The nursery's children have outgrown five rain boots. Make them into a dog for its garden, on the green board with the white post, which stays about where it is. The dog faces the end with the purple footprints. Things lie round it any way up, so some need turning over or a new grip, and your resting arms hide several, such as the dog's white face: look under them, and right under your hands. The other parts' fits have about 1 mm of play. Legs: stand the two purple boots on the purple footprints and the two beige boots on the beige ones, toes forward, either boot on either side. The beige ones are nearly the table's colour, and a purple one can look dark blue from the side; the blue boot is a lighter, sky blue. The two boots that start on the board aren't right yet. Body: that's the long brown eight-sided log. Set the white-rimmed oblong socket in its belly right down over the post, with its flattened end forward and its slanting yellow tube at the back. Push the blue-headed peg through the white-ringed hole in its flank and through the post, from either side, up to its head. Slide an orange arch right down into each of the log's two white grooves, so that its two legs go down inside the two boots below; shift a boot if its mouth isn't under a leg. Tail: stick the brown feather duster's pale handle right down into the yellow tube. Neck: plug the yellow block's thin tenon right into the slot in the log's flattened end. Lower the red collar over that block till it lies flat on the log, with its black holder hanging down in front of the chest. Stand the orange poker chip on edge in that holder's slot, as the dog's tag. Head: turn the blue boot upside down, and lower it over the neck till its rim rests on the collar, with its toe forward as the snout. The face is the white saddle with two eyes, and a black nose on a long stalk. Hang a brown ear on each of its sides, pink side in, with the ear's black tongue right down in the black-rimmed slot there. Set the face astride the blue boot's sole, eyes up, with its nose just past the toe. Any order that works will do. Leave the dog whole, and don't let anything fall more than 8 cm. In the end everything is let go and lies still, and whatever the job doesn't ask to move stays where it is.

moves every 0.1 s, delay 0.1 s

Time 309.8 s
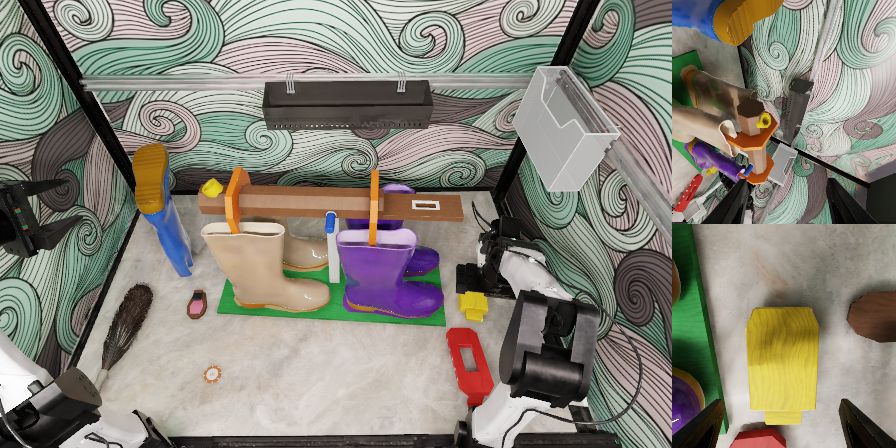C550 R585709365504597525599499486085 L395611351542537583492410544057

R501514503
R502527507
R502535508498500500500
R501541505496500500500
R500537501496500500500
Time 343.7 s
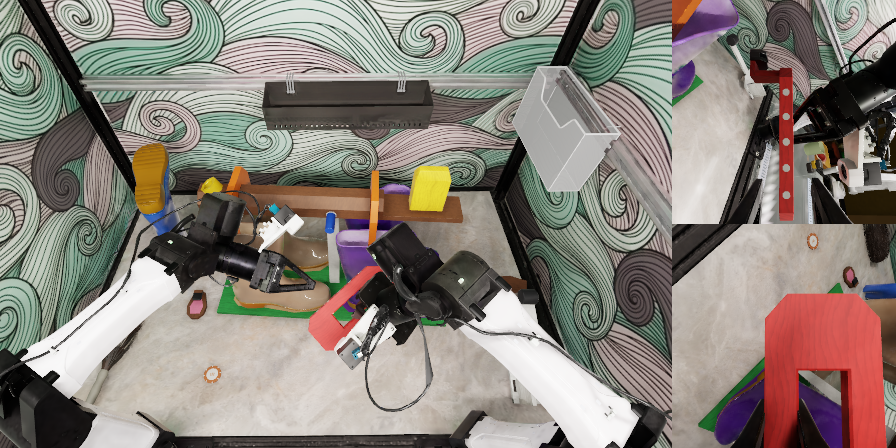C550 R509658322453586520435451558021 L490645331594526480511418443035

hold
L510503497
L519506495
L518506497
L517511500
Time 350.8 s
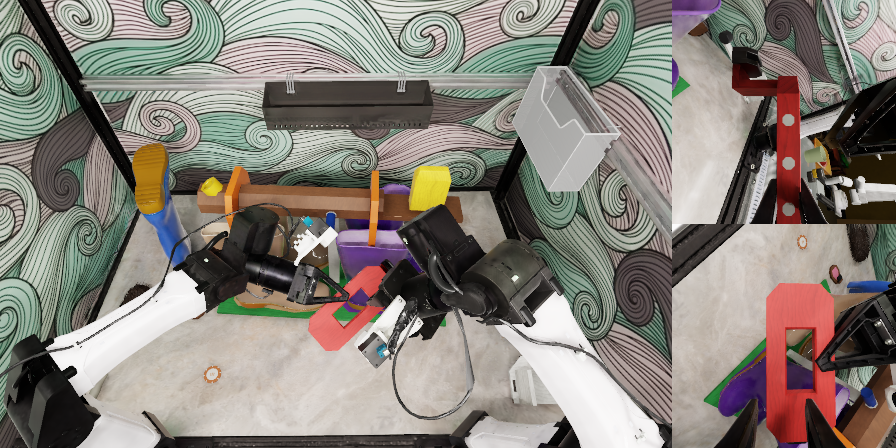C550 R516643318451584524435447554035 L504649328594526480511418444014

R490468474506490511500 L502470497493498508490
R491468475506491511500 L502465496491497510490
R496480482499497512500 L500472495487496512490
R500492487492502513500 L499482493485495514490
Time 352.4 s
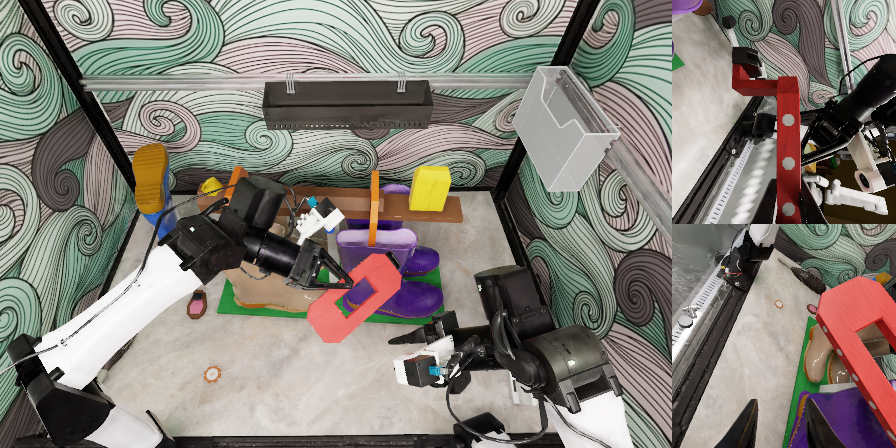C550 R521647302417555514484452586035 L505635325590537479525414457014

R491500508483508523500
R492498511483508523500
R493497513483508523500
R494495515483508524500
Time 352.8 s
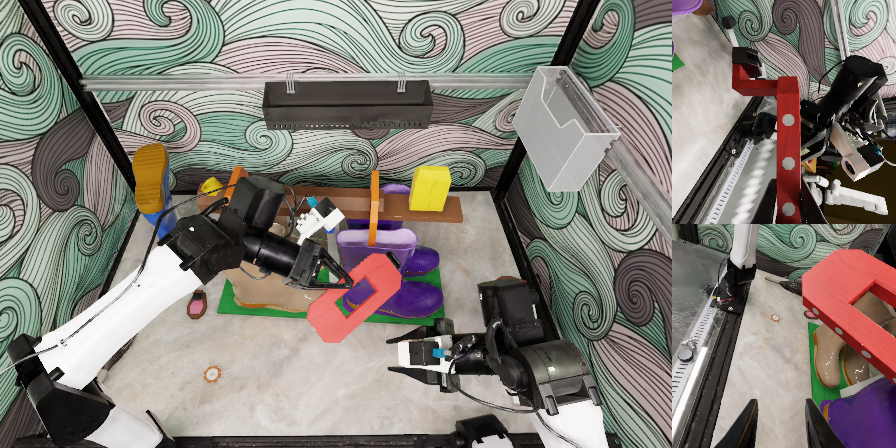C550 R520652304411542516502468595035 L505635325590537479525414457014

R495493517484508524500
R497490518484507523500
R499486519484507523500
R500485520484506522500
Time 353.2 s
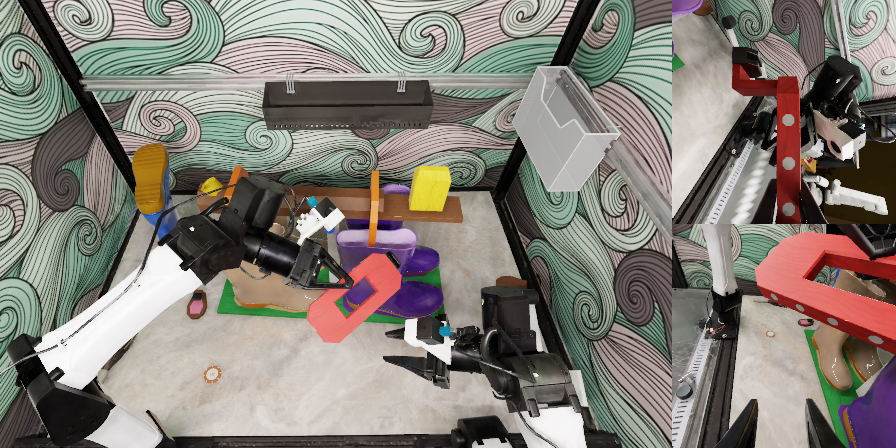C550 R520655310406528520518488598035 L505635325590537479525414457014

R501485518485505520500
R502484517486504519500
R503484516487504517500
R504485514487504516500
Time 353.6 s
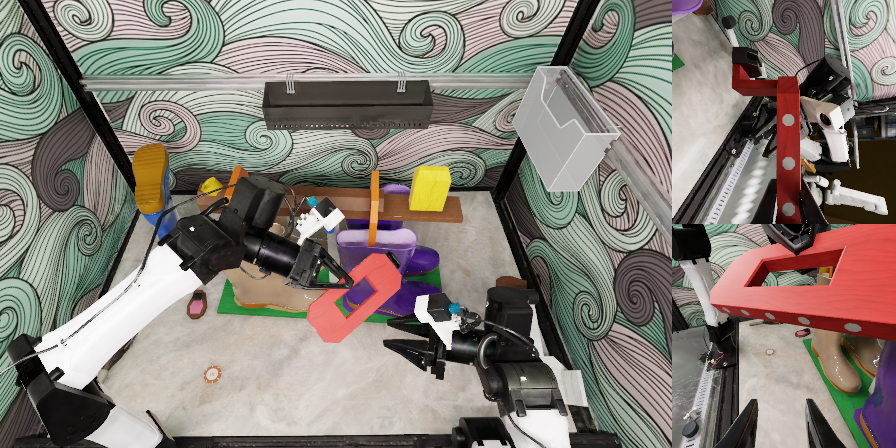C550 R521656316404515525527510596035 L505635325590537479525414457014

R503486514487504515500
R503488513487504515500
R503490513487504515500
R503490513487505515500
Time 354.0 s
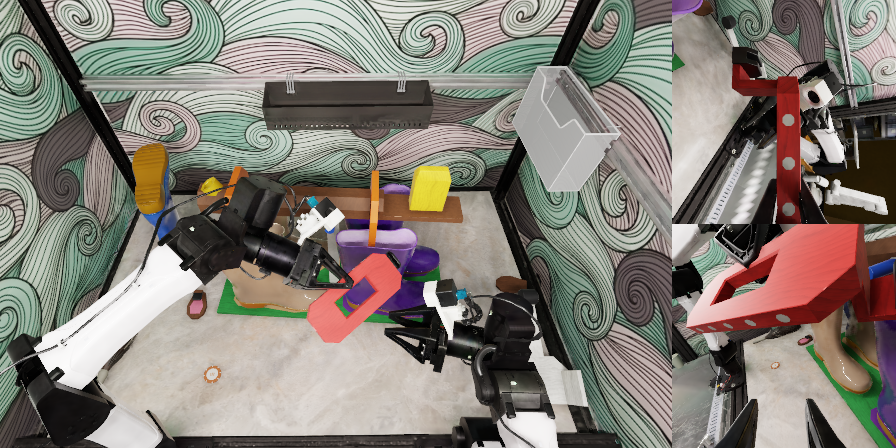C550 R521657320405506529530530591035 L505635325590537479525414457014

R503489513488505517500
R503488514488507518500
R504487514488508520500
R504484515488509521500
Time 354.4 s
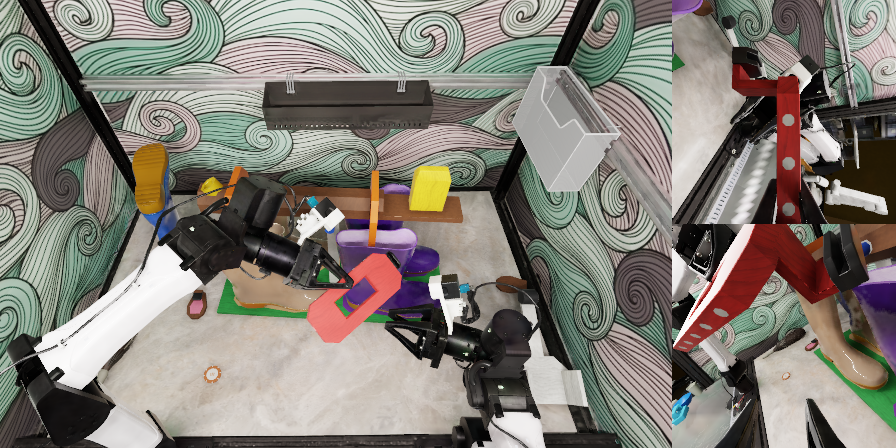C550 R522659323406498533528550582035 L506635325590537479525414457014

R504483513488508522500
R505482512489508523500
R507481512490509525500
R508481512490509525500
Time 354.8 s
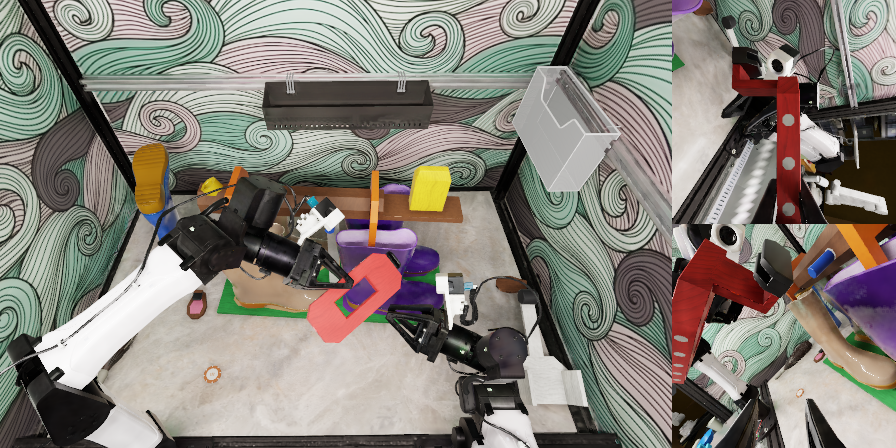C550 R523660327410487542522569569035 L506635325590537479525414457014

R509477512491508526500
R510472512492508527500
R511468512493508528500
R512466511494507528500
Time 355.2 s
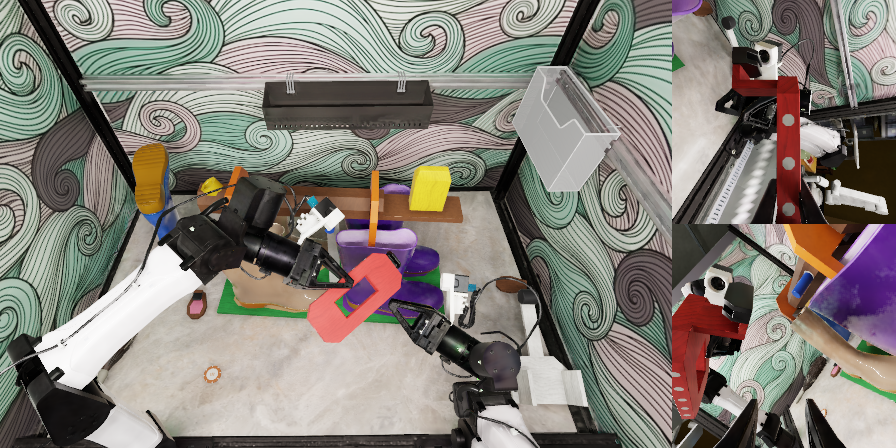C550 R524659331417476551510583555035 L506635325591537479525414457014

R512465511495507527500
R512468511495506525500
R511471508497505522500
R510474506499504517500
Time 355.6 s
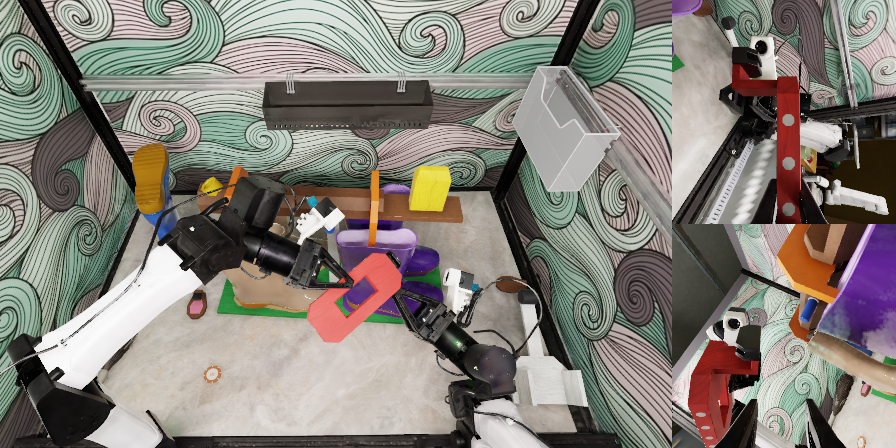C550 R526653335426464558493589546035 L506634325591537479525414456014

R508476505501503514500
R506476504502502512500
R505475503503502512500
R505473503503502512500
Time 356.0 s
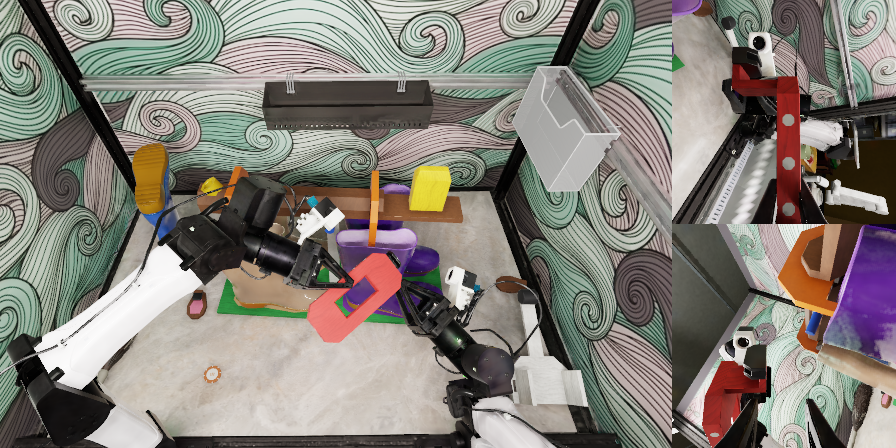C550 R527651337432460562484590541035 L506634325591537479525414456014

R505472502504502512500
R504474501505501509500
R504477499506501507500
R503479499506501505500
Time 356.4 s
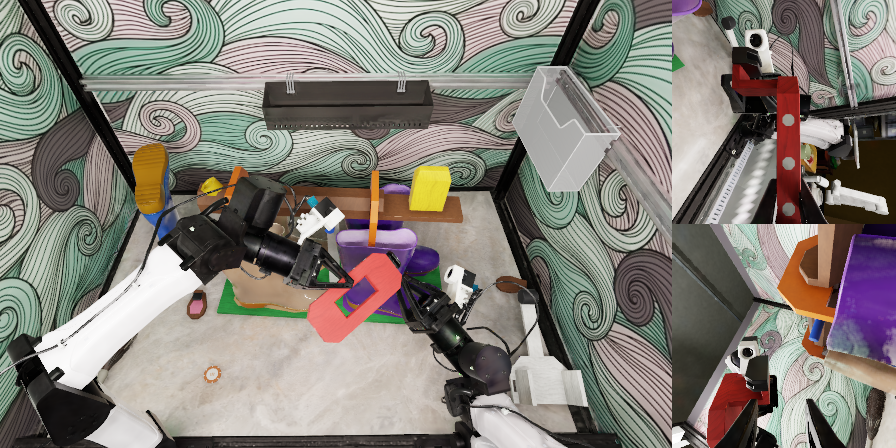C550 R528650338436458564478590538035 L506634325591537479525414456014

R503480498506501504500
R502481498506501504500
R501484498505500503500
R501490498503500502500
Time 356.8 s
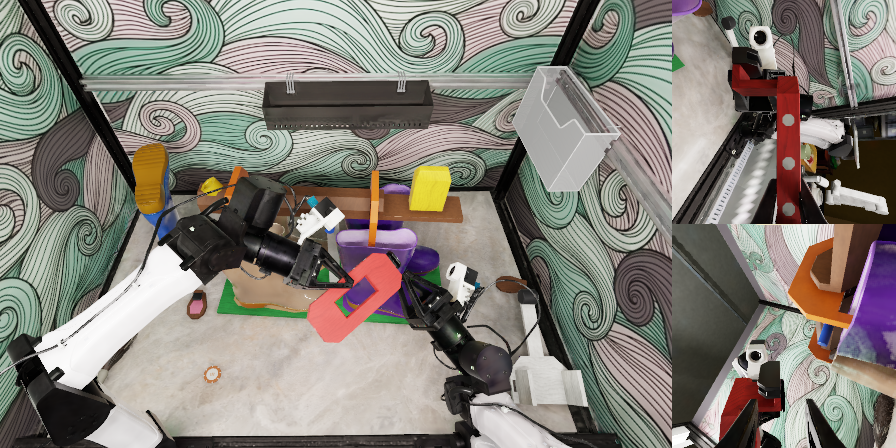C550 R528647338437454563476588541035 L506634325591537479525414456014

R501496499
hold
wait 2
R495497504
R492494508
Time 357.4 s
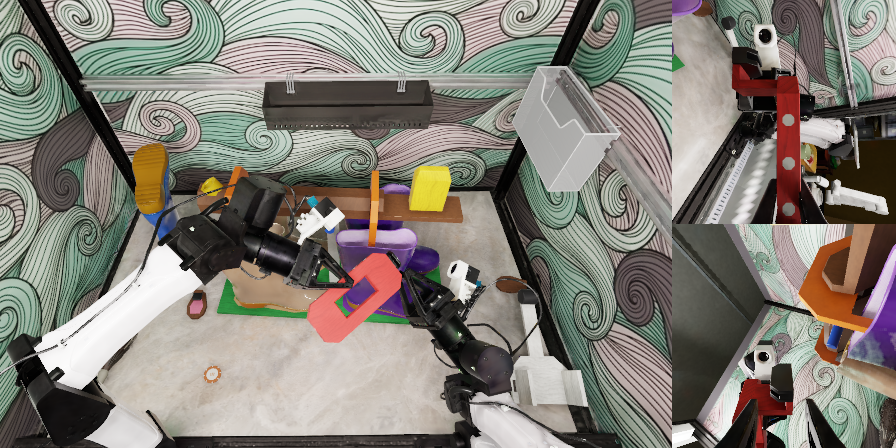C550 R528645338438452562475587543035 L506634325591537479525414456014

R490494511500501500500
R492497512
R494500510
R495497509
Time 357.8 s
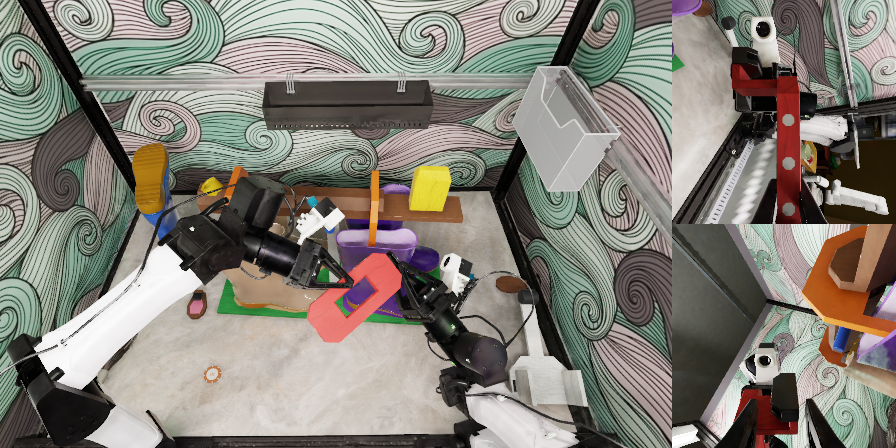C550 R525642340438451561473587542035 L506634325591537479525414456014

R493496511
R493500511500502498496
R495503509
R497504505500502498493
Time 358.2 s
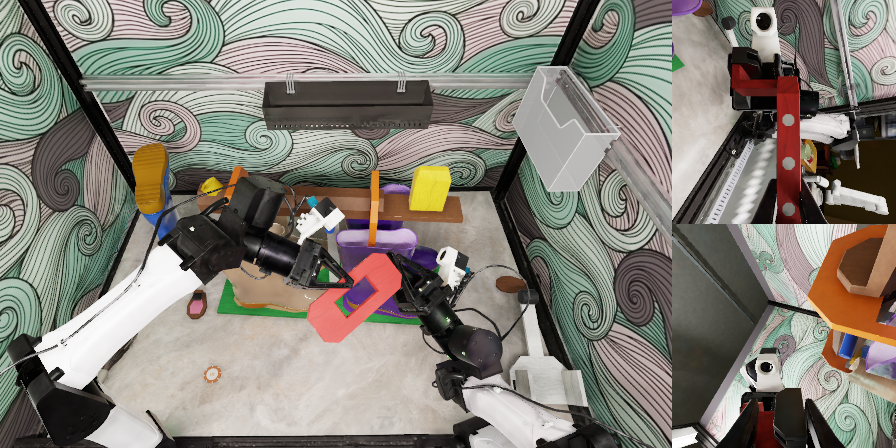C550 R523640343439450561472586543033 L506634325591537479525414456014

R498502502501501498495
R499501501
R499501502
R499501502
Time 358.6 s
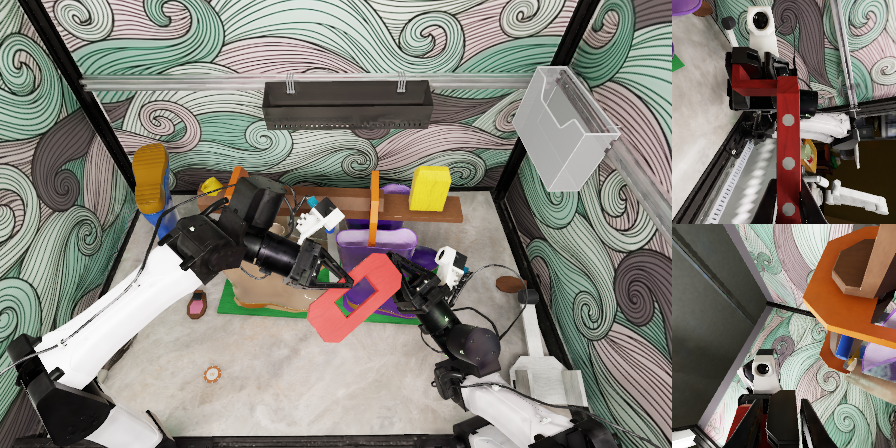C550 R523641343439450562473586542028 L506634325591537479525414456014

R499501501
R499501500500501499489
R500501500500500499489
R500501500500500500494
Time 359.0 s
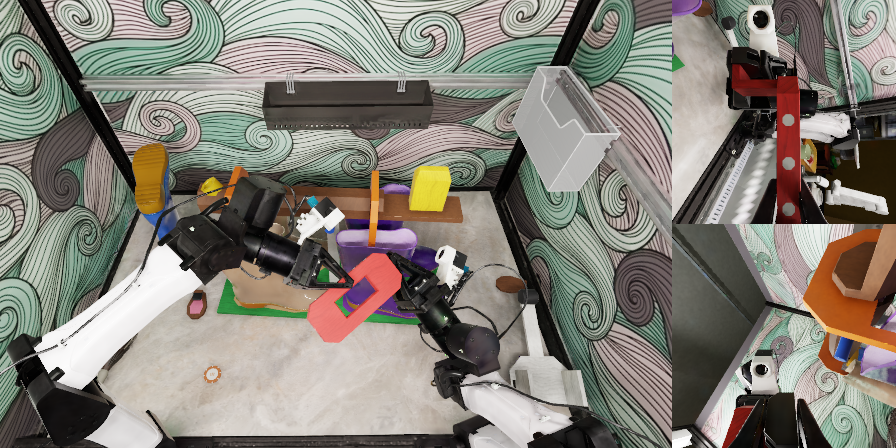C550 R523641344439451562474586543021 L506634325591537479525414456014

hold
hold
hold
R500501500500500500481
R500501500500500500481
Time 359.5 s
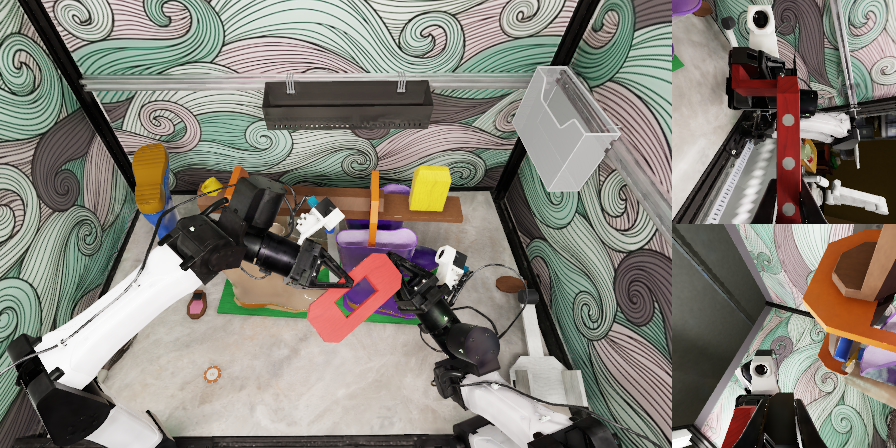C550 R523641344439451562474586544019 L506634325591537479525414456014

R500501500500500500482
hold
hold
hold
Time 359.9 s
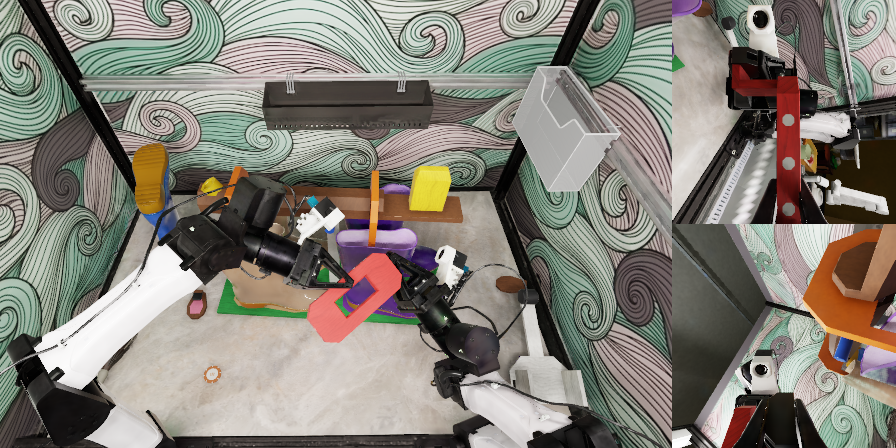C550 R523641344439450562474586544019 L506634325591537479525414456014

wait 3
L500500500499500500521
L500500500499500500521
L500500500499500500517
hold
hold
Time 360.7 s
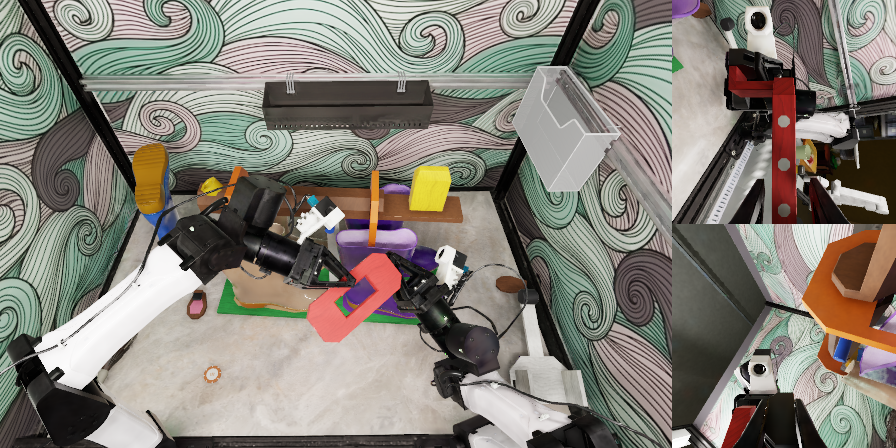C550 R523641344439451562475586544019 L506634325591536479524414456033

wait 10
L486496503
L472491506
L474491506
L469489505
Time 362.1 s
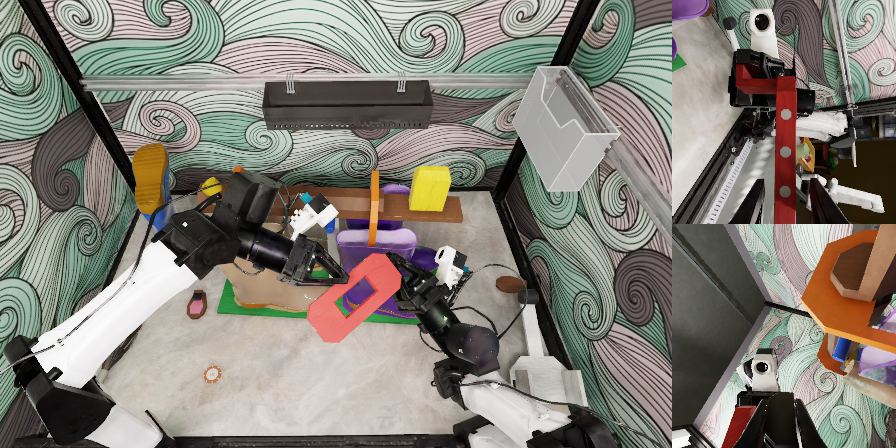C550 R523641344439451562475586544019 L502633327591536480525413458033

L466488501
L472490500
L483496498
R514498504497503500490 L494504493499503501500
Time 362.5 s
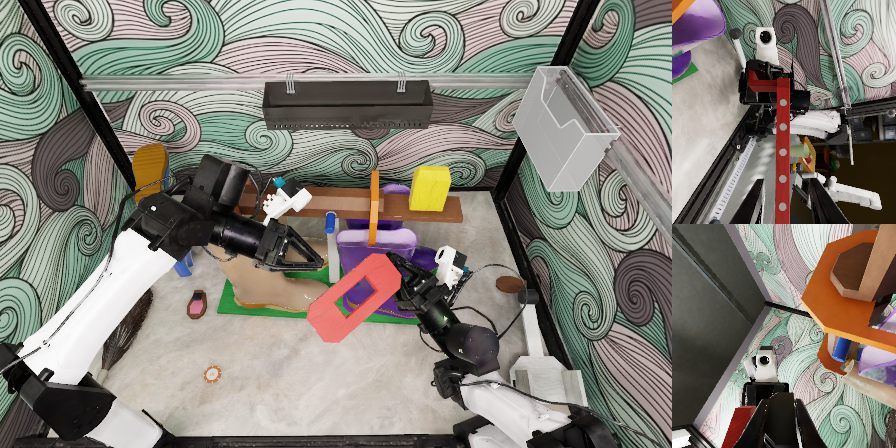C550 R523641344439451562475586544019 L493628330591536481525414457033

R529496509494507500490 L497504495
R527497510494507500490 L498503496
R527500517490509499490 L499502497
R527502525486510498490 L499502497
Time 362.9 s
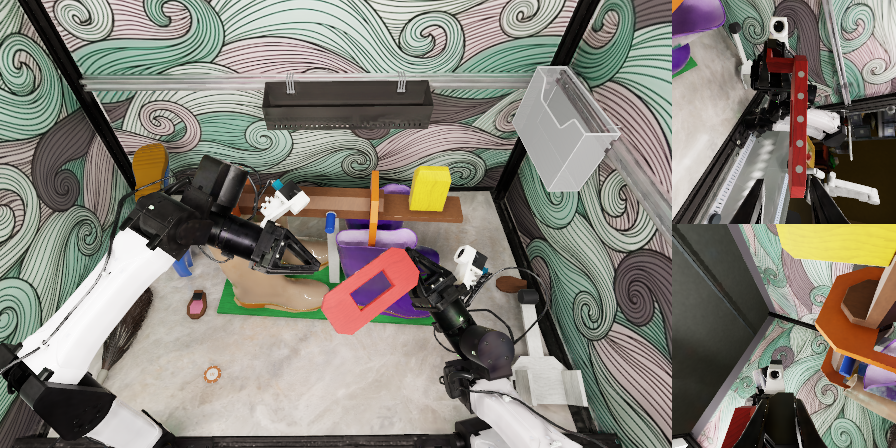C550 R531638344444450566477586546019 L492629328591536480525413457033

R528499525487511499490 L499502498
R530490526488512499490 L500502499
R529489528486513500490
R525491526487512500490
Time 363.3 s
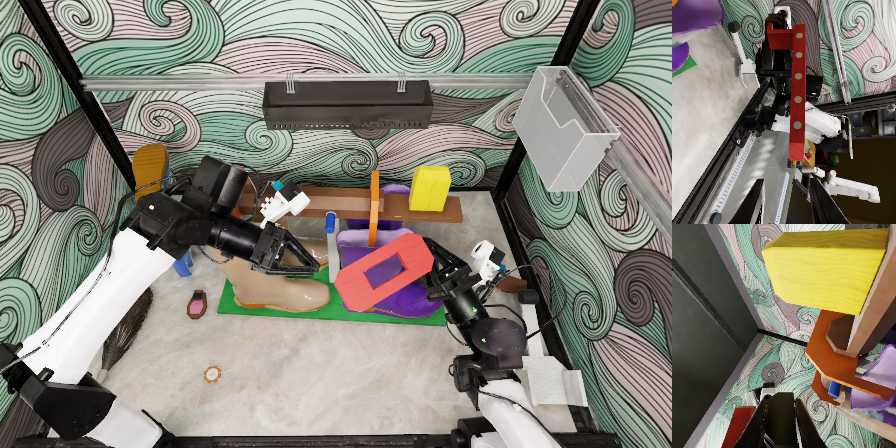C550 R540636350452457577483590540019 L492629328591536479525413456033

R527488525486514500490
R532488527485516500490
R529490524488515499490
R532488523488517499490
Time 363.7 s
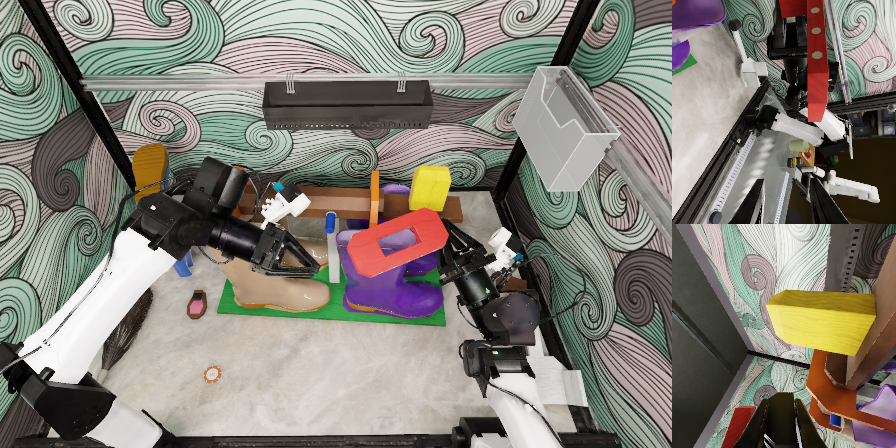C550 R547631356462466586486594532019 L492629328591537479525413457033

R533490525486519499490
R529492522488516499490 L499498500
R532489523488518498490 L499498500
R534491525486519498490 L500498500
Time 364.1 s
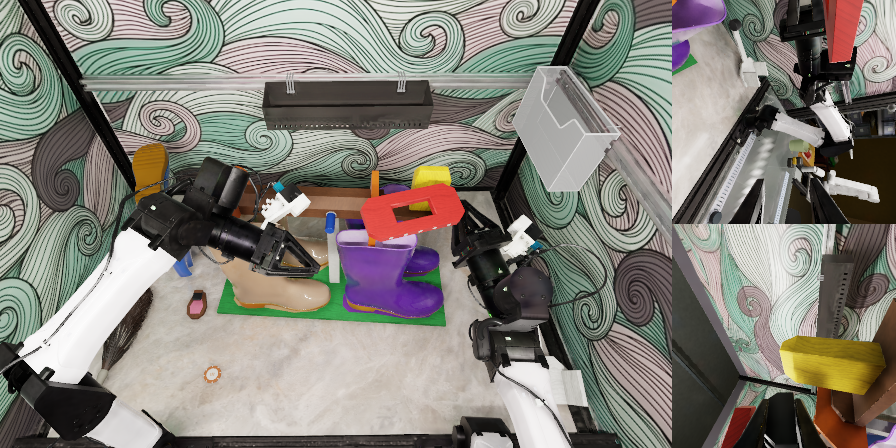C550 R554626362474474593490597524019 L492629328591537479525413457033

R529493522488516498490 L500498499
R527494522489515497490 L500498500
R525500522489514497490 L499498500
R524499524489514497490 L500498500
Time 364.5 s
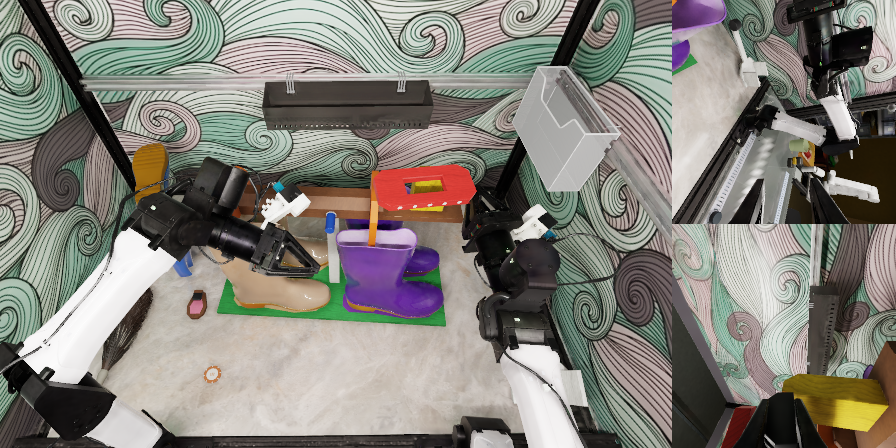C550 R561624369486485598493599515019 L492629328591537479525413457033

R522497519491513497490
R519497515493511496490
R516497512495509496490
R513497511496507496490
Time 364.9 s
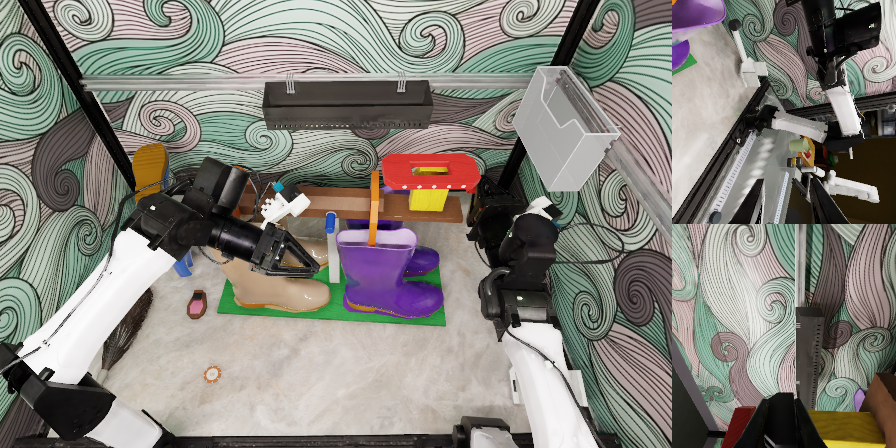C550 R565624375496494600495600506019 L492629328591537479525413457033

R512496510497507497490
R511493509497506497490
R511492509498506497490
R510492509498506497490
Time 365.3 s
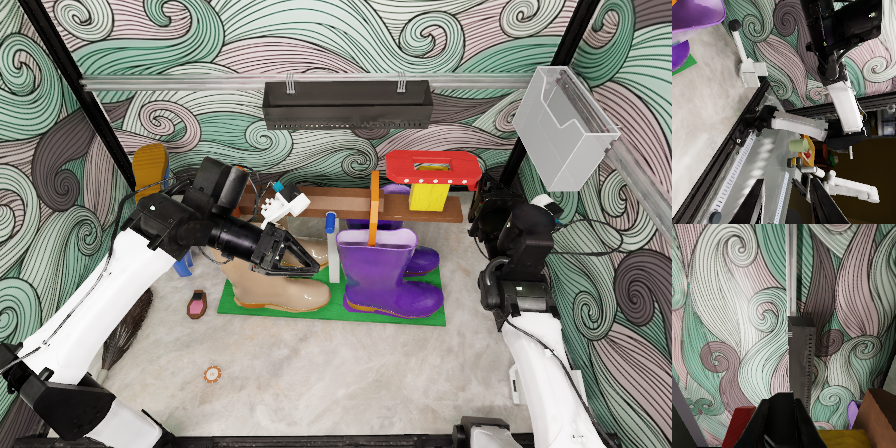C550 R568626378500499600496600501019 L492629328591537479525413457033

R508493506499505497490
R507493504499504497490
R506491502500503497490
R505490502501502497490
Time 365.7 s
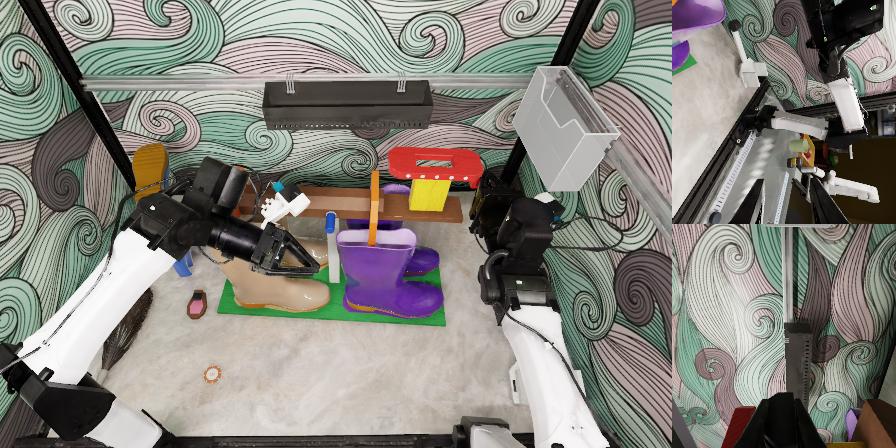C550 R569627379503502600496600498019 L492629328591537479525413457033

R504490502501502497490
R503490502501502497490
R503491501501501498490
R502495500
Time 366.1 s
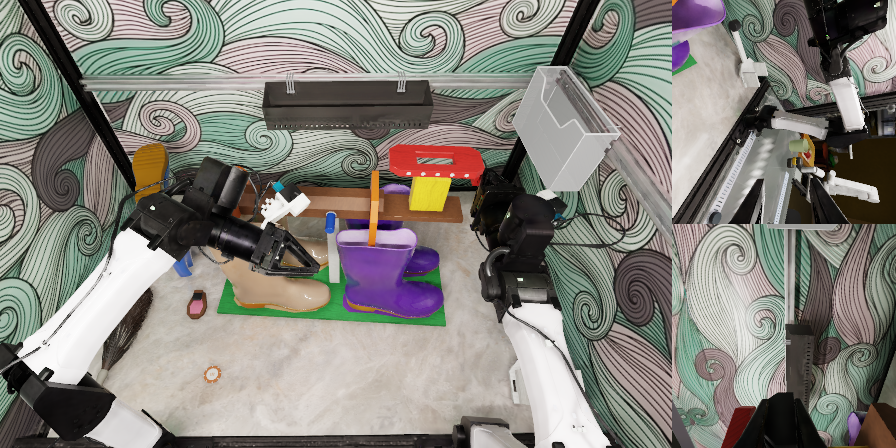C550 R569625380504501600498600499019 L492629328591537479525413457033

hold
hold
hold
hold
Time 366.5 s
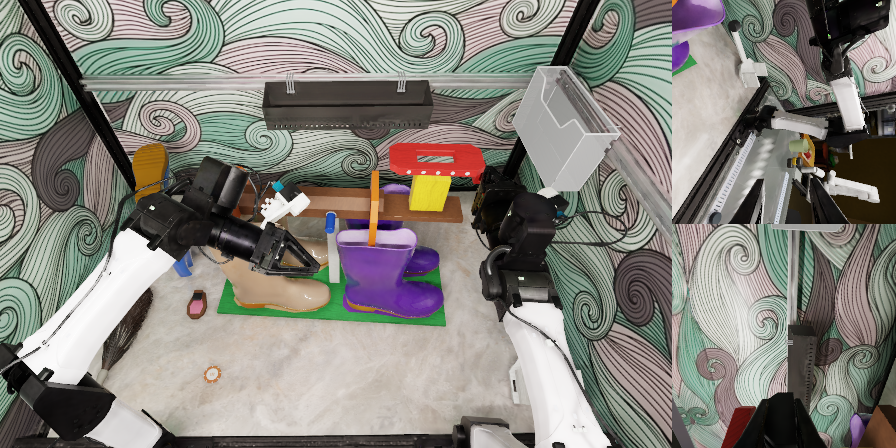C550 R570624380504501600499600499019 L492629328591536479525413457033

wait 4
R500502500
R500504500
R500506500501501500490
R500508500
R500510501
R500512500
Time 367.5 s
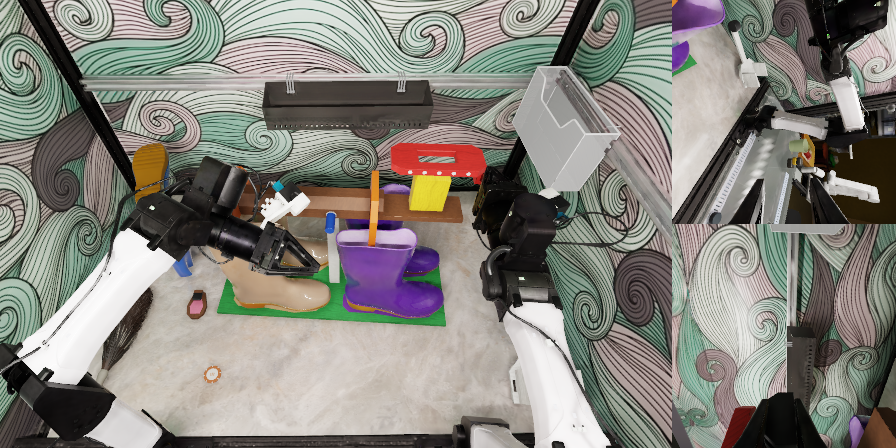C550 R570625380505501600499600499019 L492629328591536479525413457033

R499510500
R499509500
R499507499
R499507499
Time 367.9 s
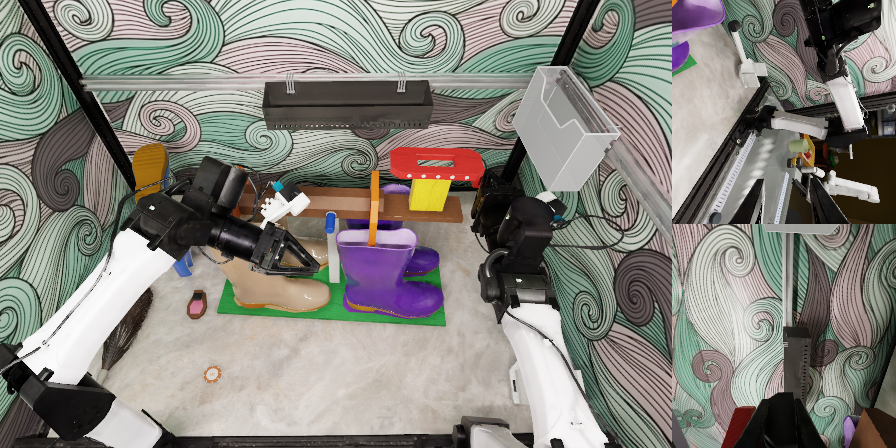C550 R570627380505501600499600499019 L492629328591536479525413457033

R499508499
R499508499
R499513498
R499518498
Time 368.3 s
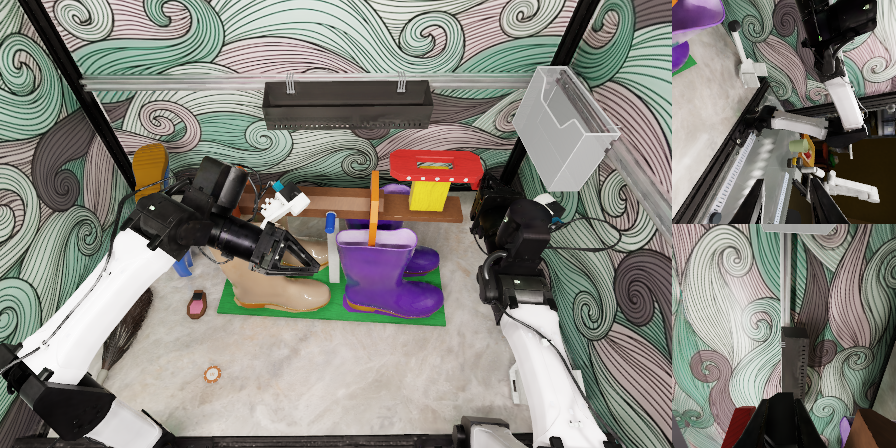C550 R570629380505501600499600499019 L492629328591536479525413457033

R499522498
R499521497
R499518497503500499490
R499517497504500499490
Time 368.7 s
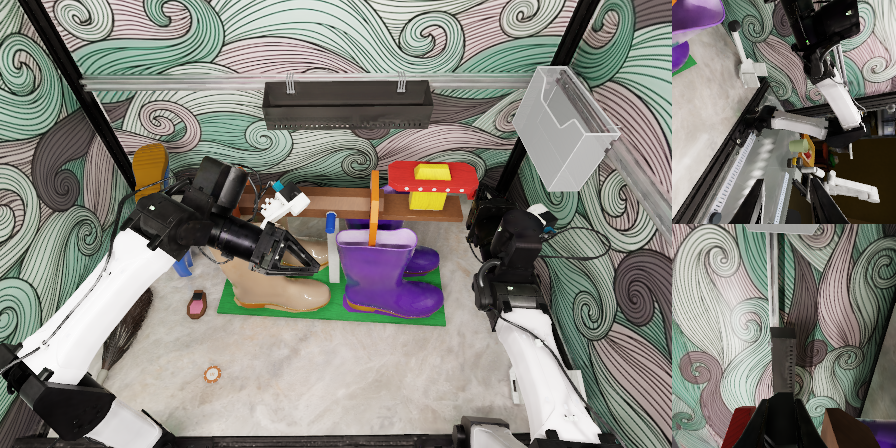C550 R570637381505504600499600497019 L492629328591536479525413457033

R499516496504500499490
R499517496504500500490
R499517497503500500490
R499518497503500500490
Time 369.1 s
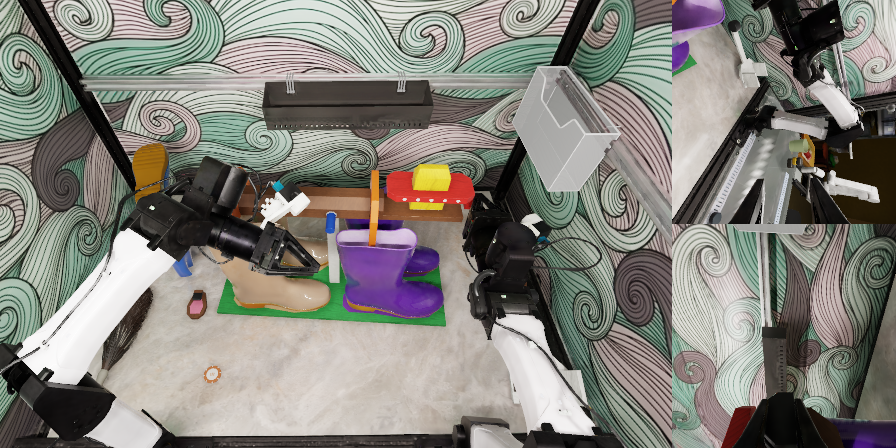C550 R570643380505503600499600497019 L492629328591536479525413457033

R499512498503500500490
R499513498
R499513499
R499515499
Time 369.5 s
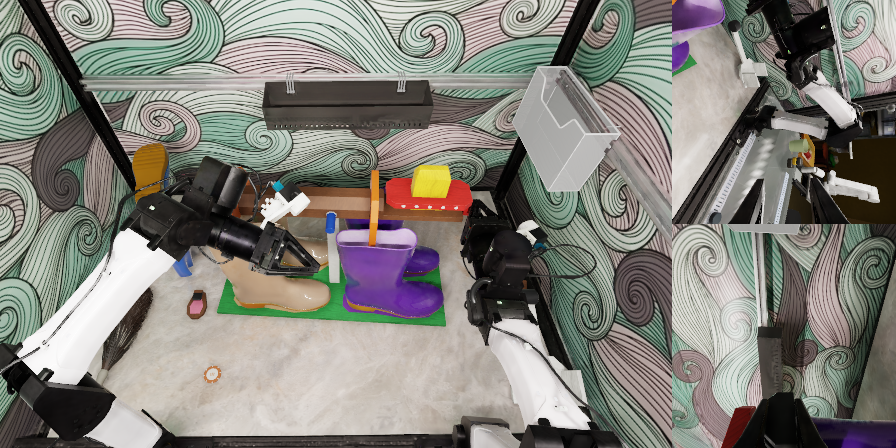C550 R570647380505502600499600498019 L492629328591536479525413457033

R499513499
R499511499
R499509498
R499512498
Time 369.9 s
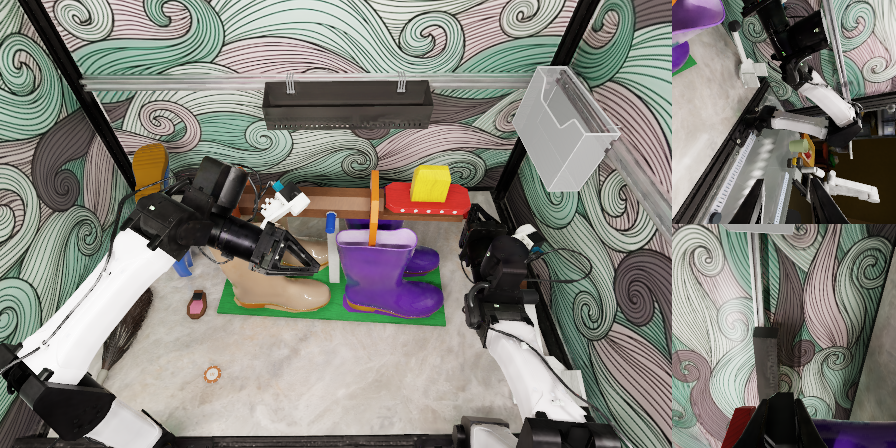C550 R570650380505501600499600499019 L492629328591536479525413457033

R499514498
R499514498
R499510498
R499507498
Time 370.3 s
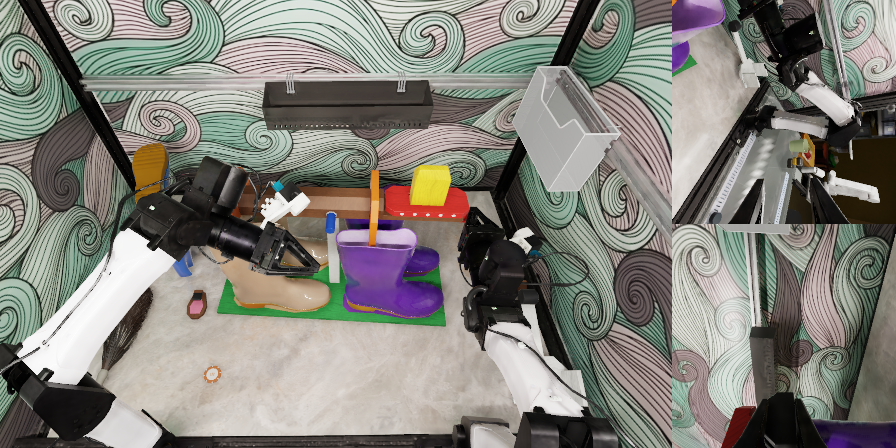C550 R570653380505501600499600499019 L492629328591536479525413457033

R499505498
R499506498
R499507498
R499507498
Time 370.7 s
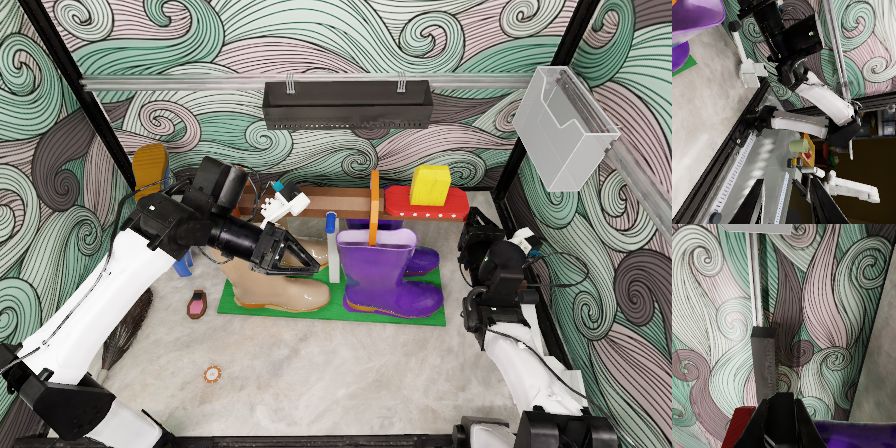C550 R570652380505500600499600500019 L492629328591536479525413457033

R499506499
R499503499
R500503500
R500503500
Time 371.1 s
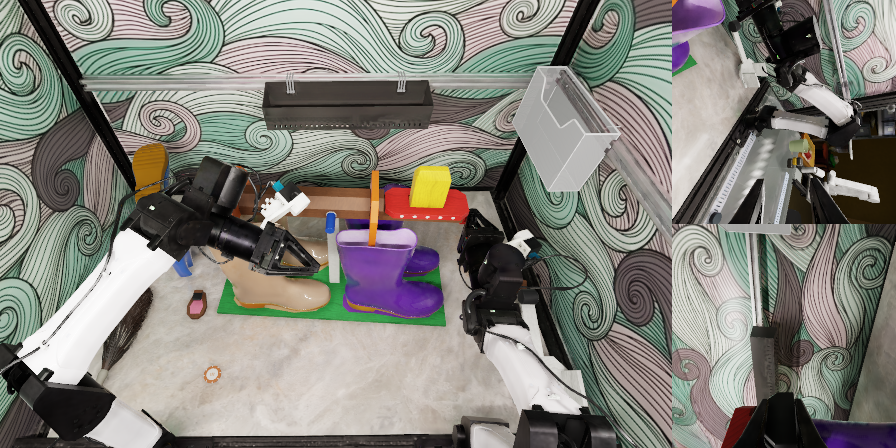C550 R570653380505499600499600501019 L492629328591536479525413457033

R500503500
R500503500
R500503500
R500503500
R500503500
R501502500
R500502500
R500502500
R500502500499500500514
R501502500499501500514
R500502500499501500512
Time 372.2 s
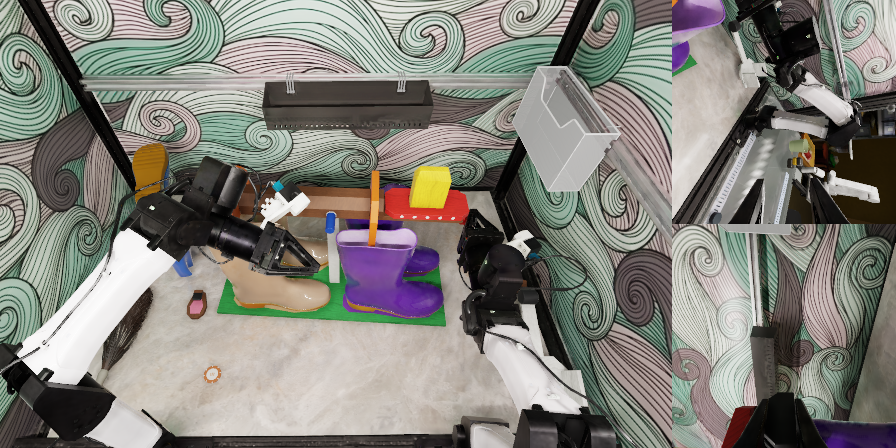C550 R570653380505499600499600501025 L492629328591536479525413457033

R500502500
R500502500
R499502500
R499502500
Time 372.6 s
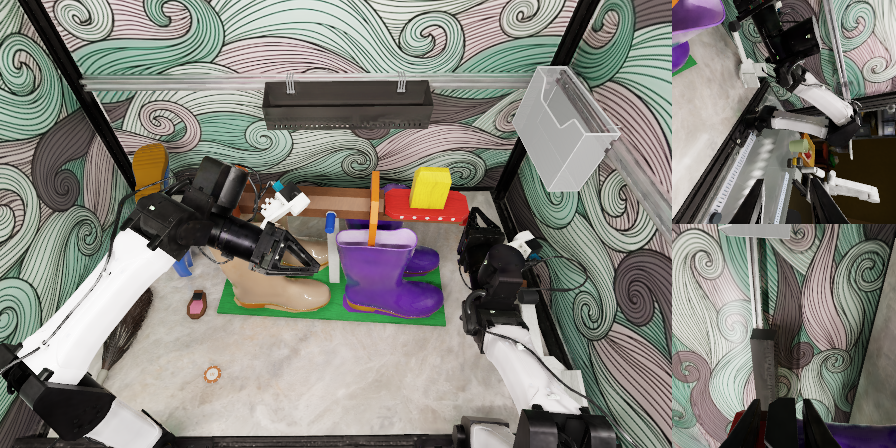C550 R571653380506499600499600501031 L492629328591536479525413457033

hold
hold
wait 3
R498500485 L487507506503495502500
R496500470 L475514512507491503500
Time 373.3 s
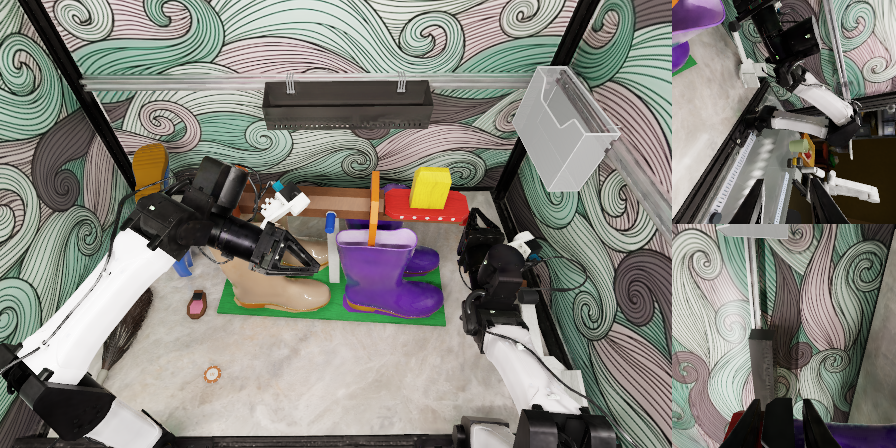C550 R571654379506500600499600500031 L492629328591537479525413457033

R497498472 L476514510506492503500
R497494473 L473518513508490504506
R498498475 L472522516509490505506
R498503472 L469527518509488506500
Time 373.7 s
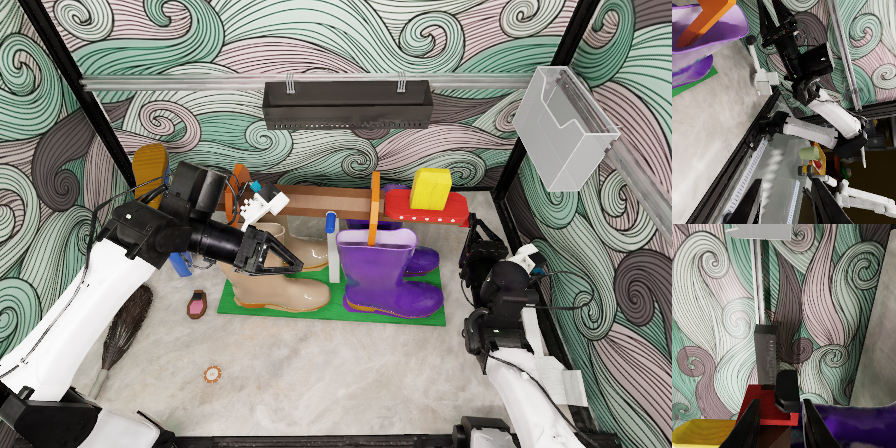C550 R570653370506499600499600501031 L484631330591540490531417453037

R499501480 L466527519511487507500
R499501491 L465527518512487507500
R500503499 L467525518511488507500
R500503500 L466525519511488507507
